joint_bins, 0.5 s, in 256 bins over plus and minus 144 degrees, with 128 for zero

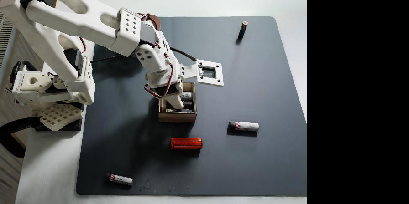R joints 1 -15 50 36 -87, 195 -9 34, 37 1 -93, 1 100 2, 20. Camera 150 -281 476, 0 52 -85, 100 -1 0

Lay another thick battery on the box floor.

129 123 117 144 134 45
